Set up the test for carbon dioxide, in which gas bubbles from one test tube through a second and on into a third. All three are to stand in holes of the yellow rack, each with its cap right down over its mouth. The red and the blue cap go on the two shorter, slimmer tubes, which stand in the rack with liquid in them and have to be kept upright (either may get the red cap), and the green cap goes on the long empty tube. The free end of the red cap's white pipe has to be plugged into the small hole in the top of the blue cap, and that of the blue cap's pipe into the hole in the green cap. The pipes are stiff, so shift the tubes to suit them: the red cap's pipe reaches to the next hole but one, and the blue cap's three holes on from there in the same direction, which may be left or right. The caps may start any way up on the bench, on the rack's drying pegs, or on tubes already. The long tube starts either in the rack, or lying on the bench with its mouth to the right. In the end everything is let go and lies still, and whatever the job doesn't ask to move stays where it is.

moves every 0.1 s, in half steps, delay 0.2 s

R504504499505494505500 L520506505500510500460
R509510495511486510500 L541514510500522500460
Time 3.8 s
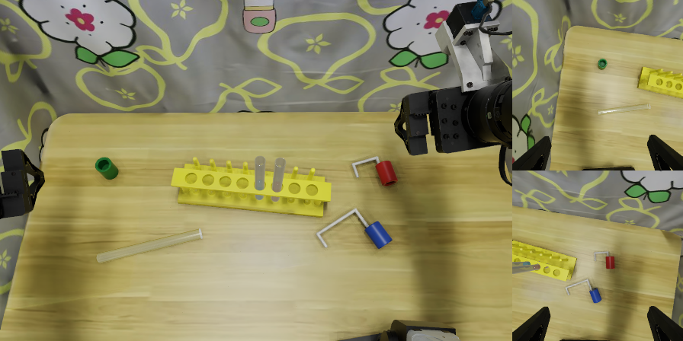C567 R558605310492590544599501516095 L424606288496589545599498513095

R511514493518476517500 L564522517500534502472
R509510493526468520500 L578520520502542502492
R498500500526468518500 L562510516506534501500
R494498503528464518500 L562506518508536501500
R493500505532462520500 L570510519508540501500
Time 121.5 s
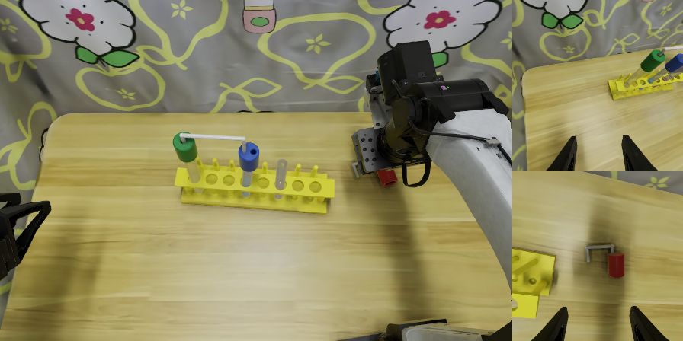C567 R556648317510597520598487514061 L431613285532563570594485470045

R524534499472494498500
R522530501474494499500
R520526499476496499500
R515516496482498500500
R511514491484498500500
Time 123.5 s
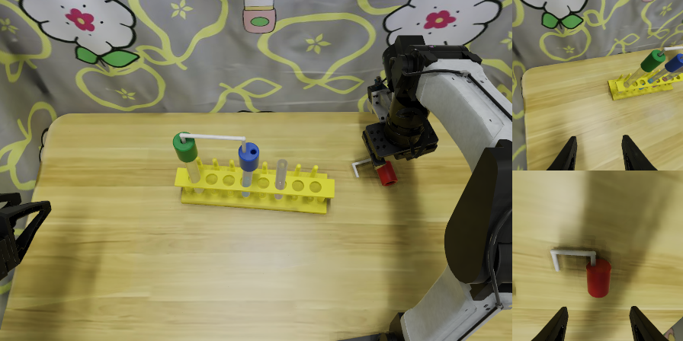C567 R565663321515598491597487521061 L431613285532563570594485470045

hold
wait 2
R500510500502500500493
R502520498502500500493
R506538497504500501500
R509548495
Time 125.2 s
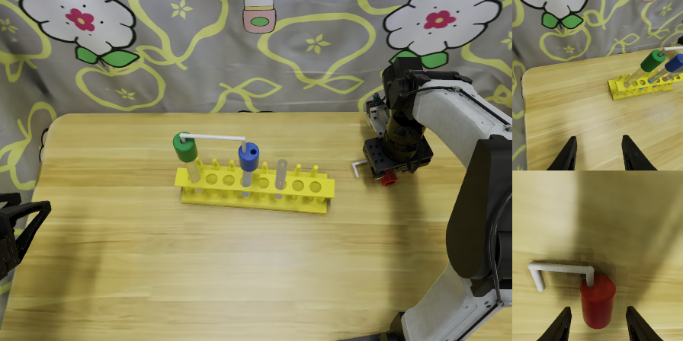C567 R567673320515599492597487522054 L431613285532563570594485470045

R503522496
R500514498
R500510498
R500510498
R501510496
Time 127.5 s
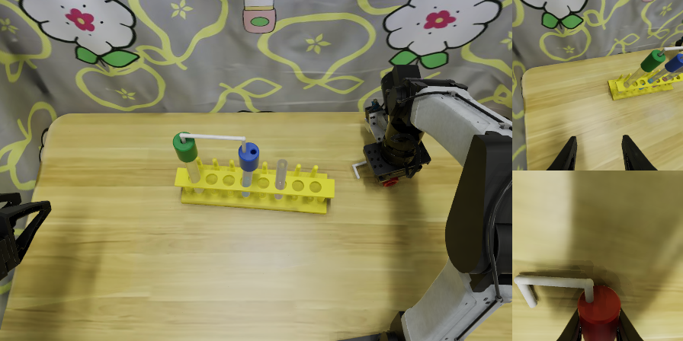C567 R568677319514599491597488522032 L431613285532563570594485470045

R552384521543500508490
R558376520549498509490
R550372515551496509490
R541370513553494509490
R517368512553492511490
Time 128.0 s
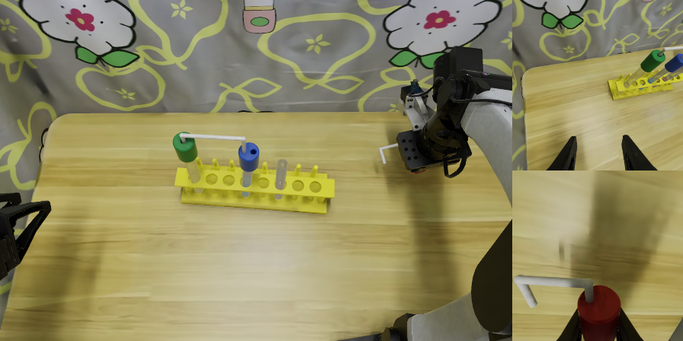C567 R577659319511599510598488516032 L431613285532563570594485470045

R498364512555492511490
R466366512557492512490
R444368509557492510490
R427388504555494509490
R417412503551498511490
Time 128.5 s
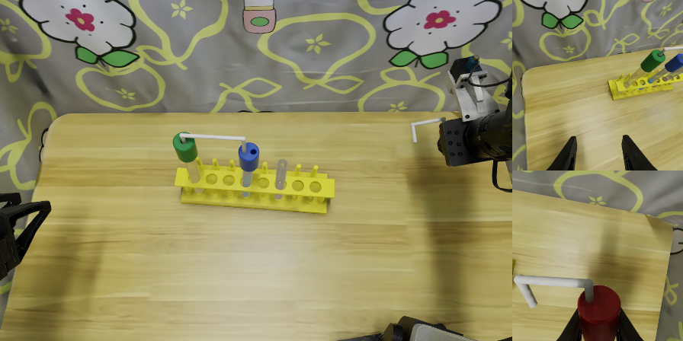C567 R580636319505592539599489513032 L431613285532563570594485471045

R427438506541500511490
R428444509543504512490
R428446511545506512490
R430446509545506510490
R432442511549510511490
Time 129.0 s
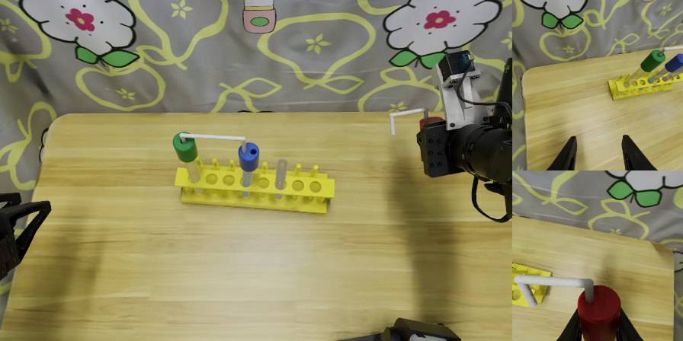C567 R565626315498581559598491515032 L431613285532563570594485471045

R431442515553512511490
R446448515547512510490
R445446517549514513490
R441444516552516515490
R455448516545514514490
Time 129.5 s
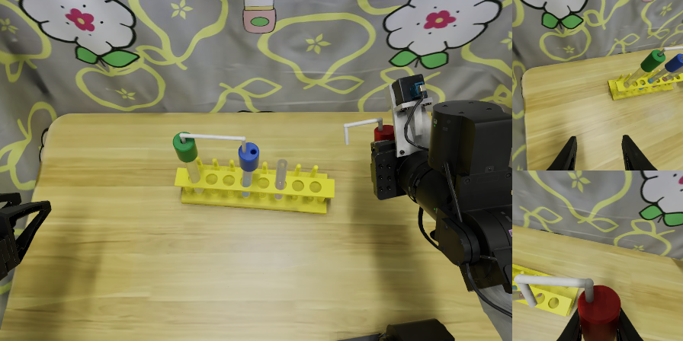C567 R548624312492569572598493518032 L431613285532563570594485470045

R455446516546516516490
R453442518552520517490
R432450509556516520490
R430450507556516522490
R446442513555520525490
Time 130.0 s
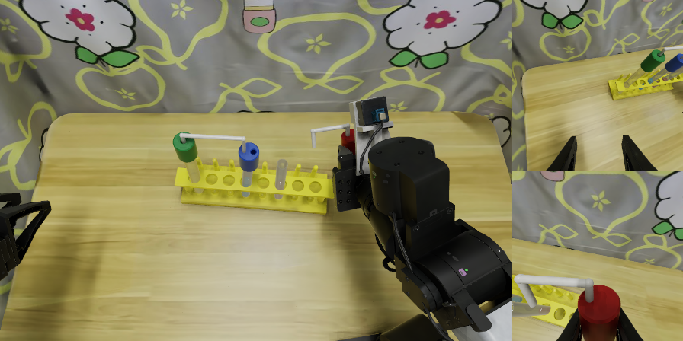C567 R534626310490556583598492518032 L431613285532563570594485470045

R452438516555520527490
R458440515551520529490
R460442513547518528490
R466442510543516528490
R473442508538516529490
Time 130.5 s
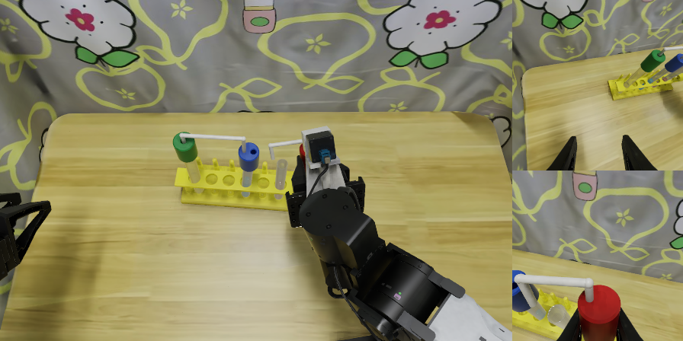C567 R520628309488538592598490516032 L431613285532563570594485471045

R485442508531514526490
R487444506529512526490
R487450504527510524490
R490458503522508519490
R490460503520506519490
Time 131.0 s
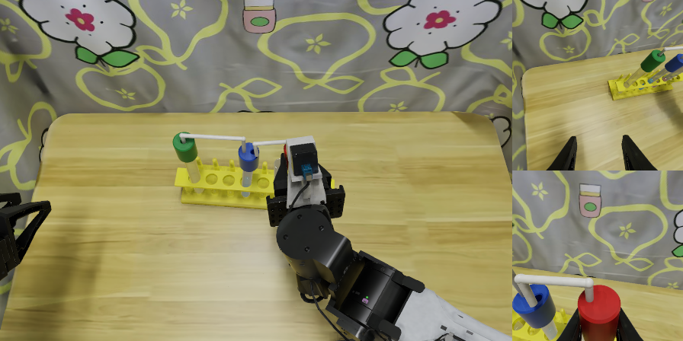C567 R515627309490525596599494512032 L431613285532563570594485471045

R490462503520506517490
R490466501518504517490
R488468500518504517490
R488470498518504517490
R488470498516504516490
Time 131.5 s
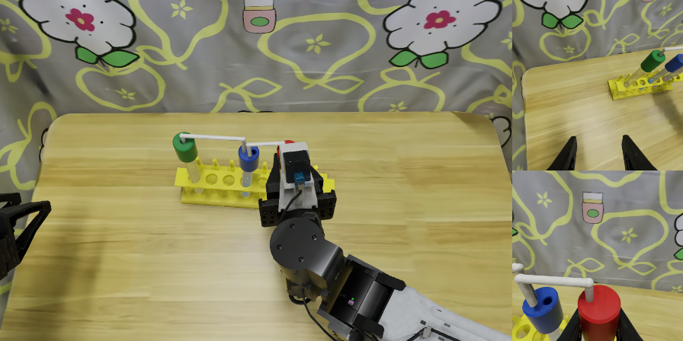C567 R513627309491519598599495510032 L431613285532563570594485471045

R492468499514504514490
R498468500510504513490
R500468500510504513490
R500470500510504513490
R500470500510504513490
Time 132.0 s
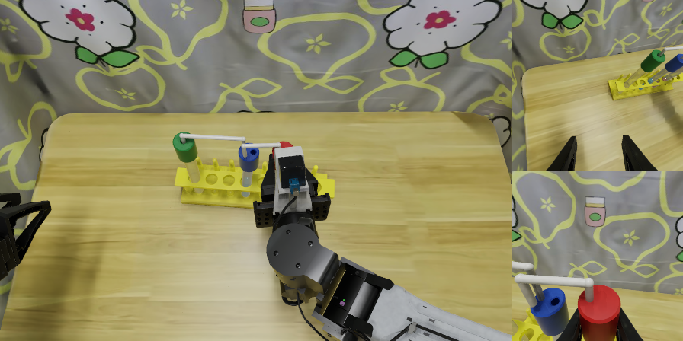C567 R511627309491515598599497510032 L431613285532563570594485471045

R500474500507502511490
R500482500505502507490
R500488500
R500488500
R500492500
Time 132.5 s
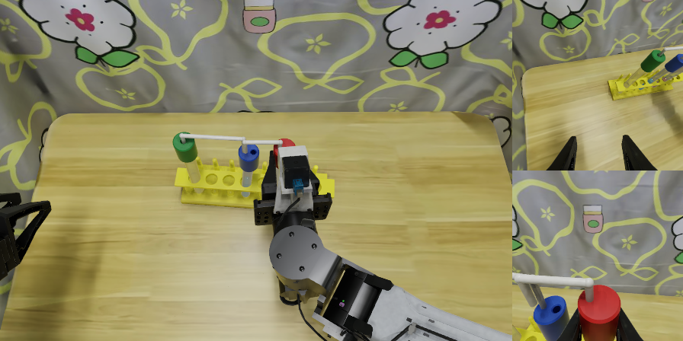C567 R511625309492512599600500508032 L431613285532563570594485471045

R498496500
R498496500
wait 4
R498502500500498502490
R496508499500496502490
R496512499
R498518500
R498522500
R500524500
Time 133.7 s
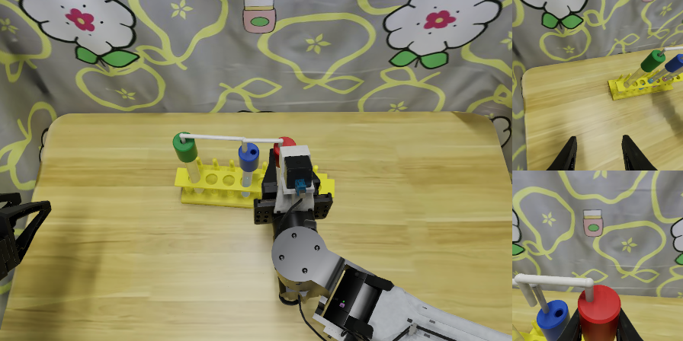C567 R511623309491510599600503509032 L431613285532563570594485471045

R500522500
R500522500
R500528500
R500534500
R502530500
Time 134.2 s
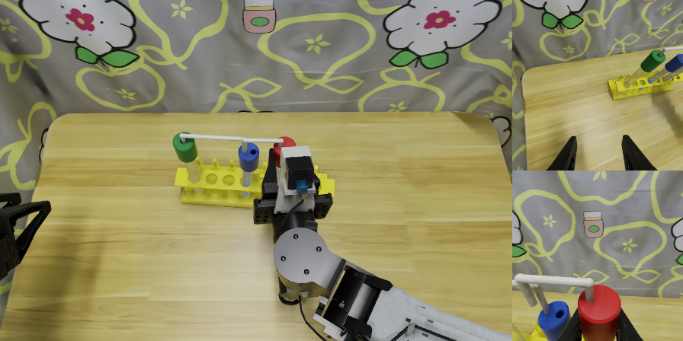C567 R511623309491509599600504509032 L431613285532563570594485471045

R500524500
R500522500
R500522500
R502518500
R502512500
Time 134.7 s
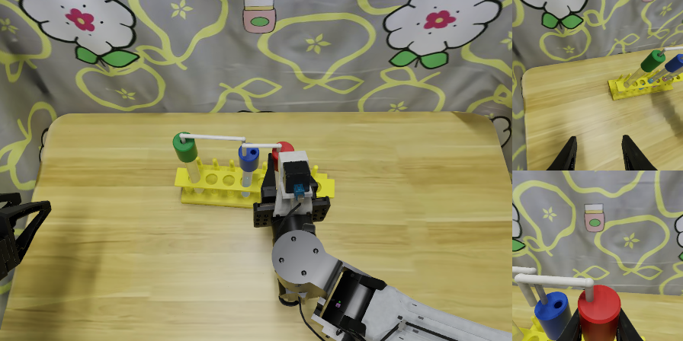C567 R511627309490510599600503510031 L431613285532563570594485471045

R502510500
R502512500
R502512500
R502512500
R500508500
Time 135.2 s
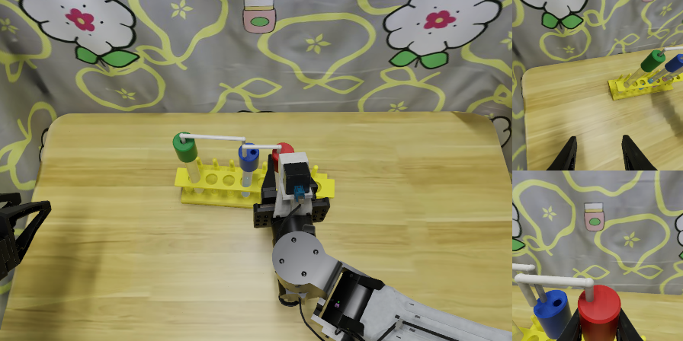C567 R511628308490510599599503510031 L431613285532563570594485471045

hold
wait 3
R504500503
R507500505
R509500507500502500490
R511498510500504502490
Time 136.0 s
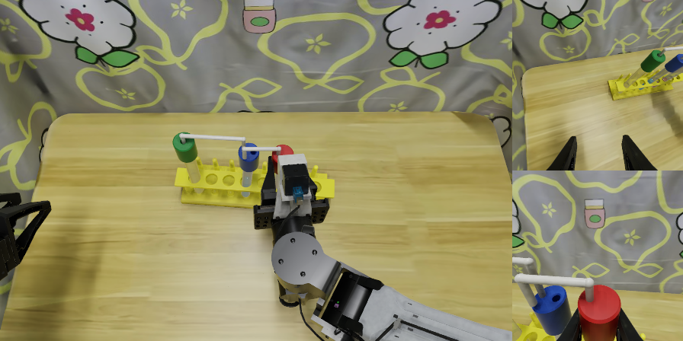C567 R511629308490511599599502510031 L431613285532563570594485471045

R511496510
R511496510
R511496510500504502490
R511496508
R507496505
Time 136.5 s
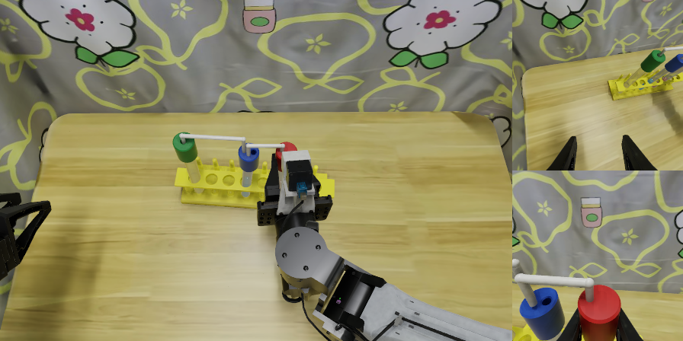C567 R512630310491511599600502509031 L431613285532563570594485471045

R505496505
R504496503
R504496503
R504496503
R504496503
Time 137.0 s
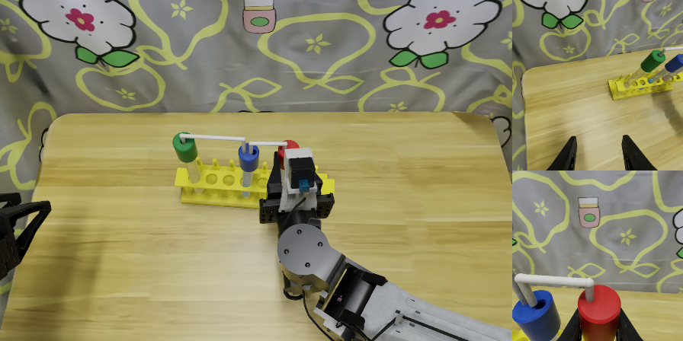C567 R513630311492511599600502508031 L431613285532563570594485471045

R502496500
R502496500
R500496500
hold
hold
hold
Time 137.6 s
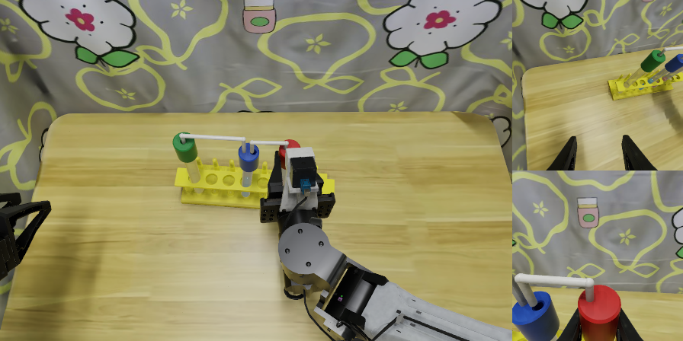C567 R513630311492511599600502508032 L431613285532563570594485471045

hold
hold
R502496500500504500490
R504494501
R504494501
R502492500
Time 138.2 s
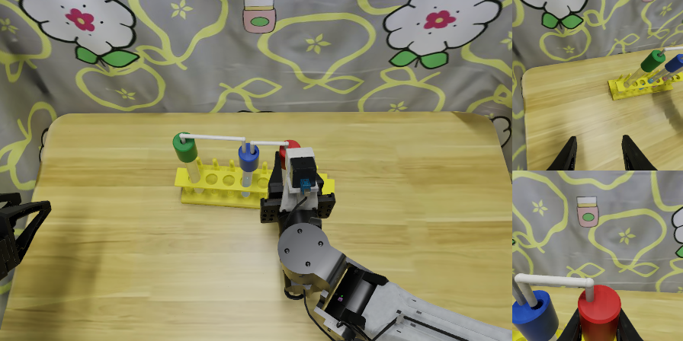C567 R514630311492512599600502507032 L431613285532563570594485471045

R500494500
R500494502
R500500502
R500508500
R498508500
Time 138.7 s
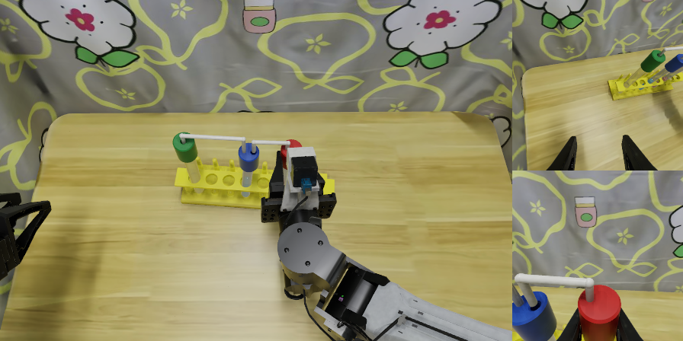C567 R514630311493512599600502506032 L431613285532563570594485471045

R500514500
R500520500
R500520500
R502524498
R504528497
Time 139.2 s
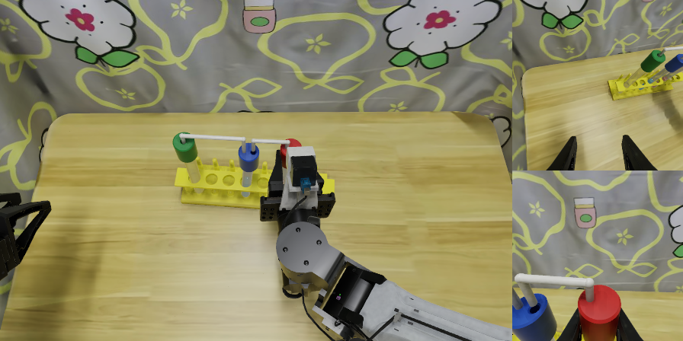C567 R514630311494511599600503506032 L431613285532563570594485471045

R504526497
R503522496
R503516496
R503516496
R504518497
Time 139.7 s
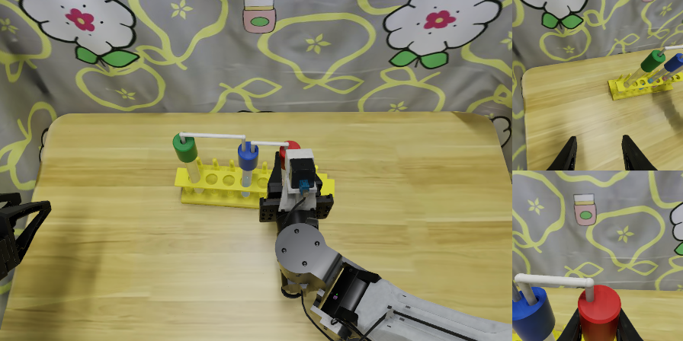C567 R514631311494511599600503506032 L431613285532563570594485471045

R504518497
R503514496
R500508498
R502504500
R502504500
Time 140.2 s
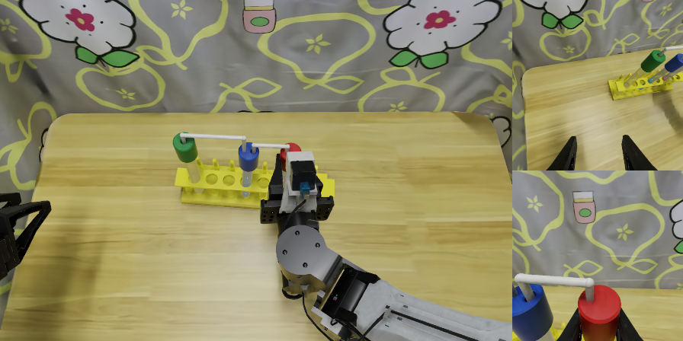C567 R514633311494511599600503506032 L431613285532563570594485471045

hold
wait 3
R500502500500500498518
R500502500500500500518
R498502500500500500517
hold
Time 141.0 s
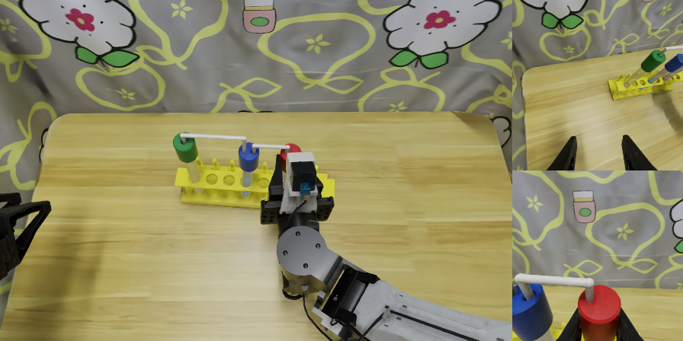C567 R514633311494511599600503506040 L431613285532563570594485471045

hold
hold
R501494492
R500494482
R501494462
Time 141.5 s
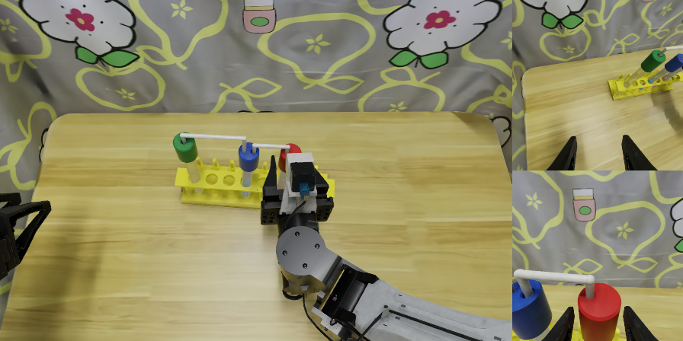C567 R514634311494511599600502506049 L431613285532563570594485471045

R505494448
R508498459
R513502463498506498500
R512508467497506494500
R511508465497504494500
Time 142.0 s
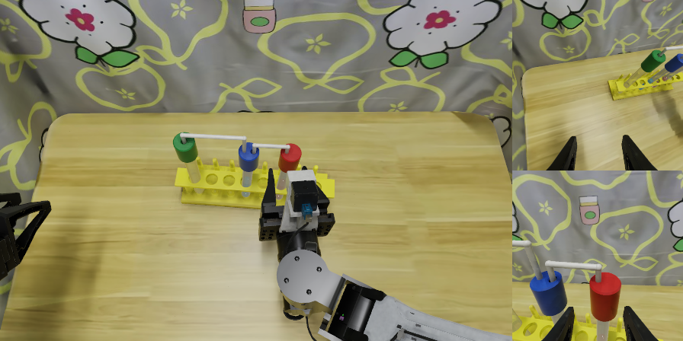C567 R513631304492509599600505507049 L431613285532563570594485471045

R512504473499504496500
R513506480499504496500
R511508481497504496500
R509506479
R509504479
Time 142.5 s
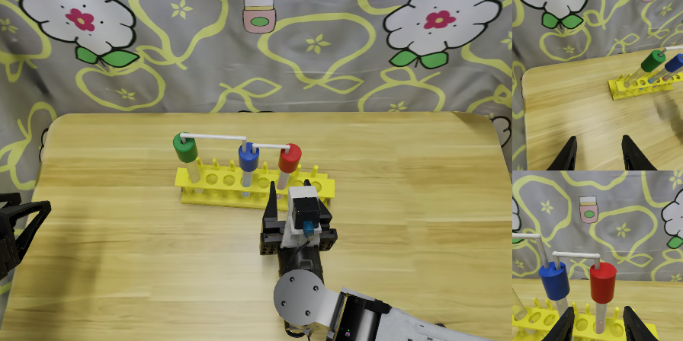C567 R514631299493510599600504507049 L431613285532563570594485471045

R509502479
R508502485
R505502491
R504502497
hold
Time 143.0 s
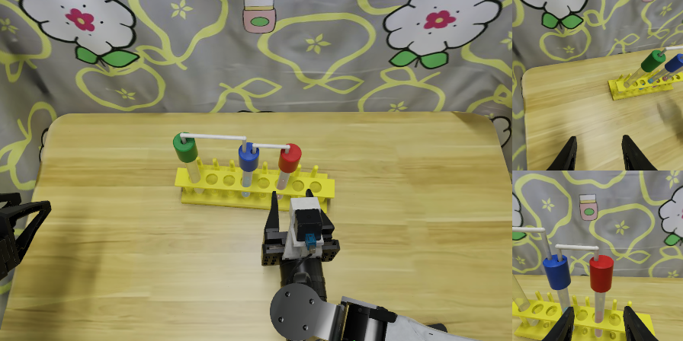C567 R514632295493511599600504506049 L431613285532563570594485471045

hold
hold
hold
R500496500
R500494500
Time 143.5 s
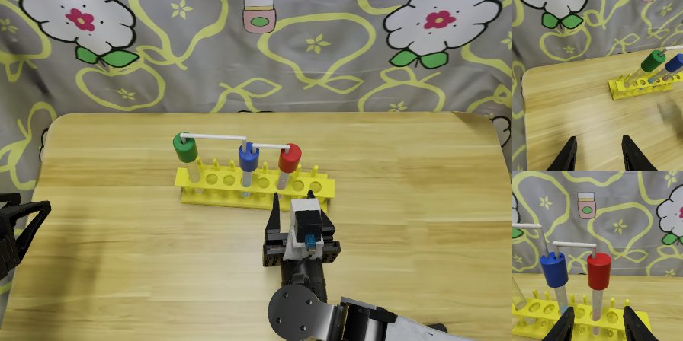C567 R515633295494511599600502505049 L431613285532563570594485471045

R500494500
R498494500
R498496500
R498496500
hold
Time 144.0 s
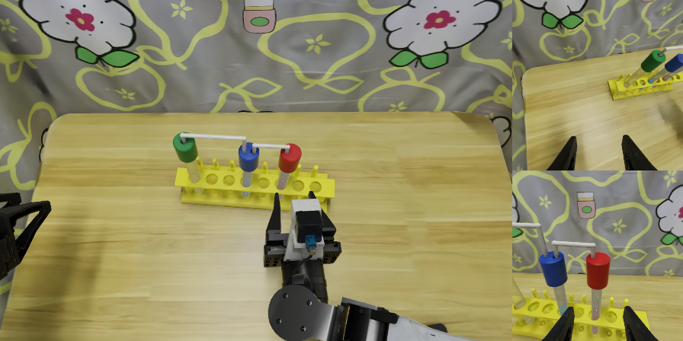C567 R515632295495511599600502505049 L431613285532563570594485471045

hold
hold
hold
hold
hold
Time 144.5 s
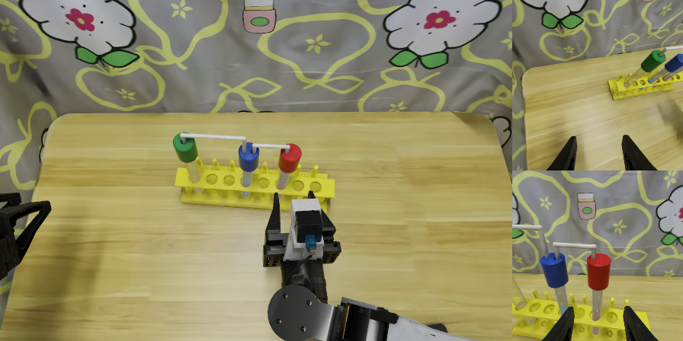C567 R515632295495511599600502505049 L431613285532563570594485471045

hold
hold
hold
hold
hold
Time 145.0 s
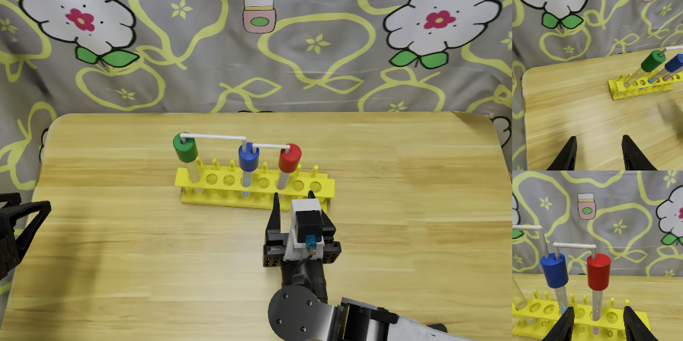C567 R515632295494511599600502505049 L431613285532563570594485471045

hold
hold
hold
hold
hold
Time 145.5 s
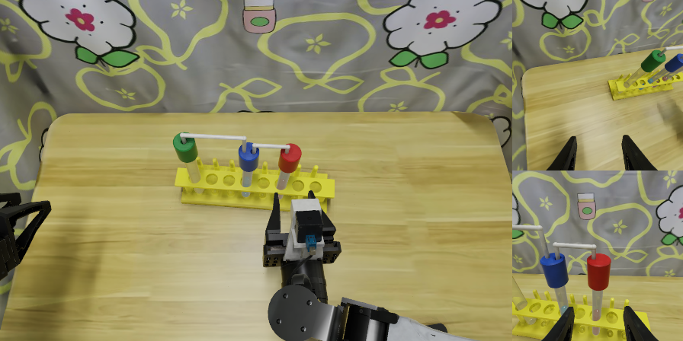C567 R515632295494511599600502505049 L431613285532563570594485471045

done
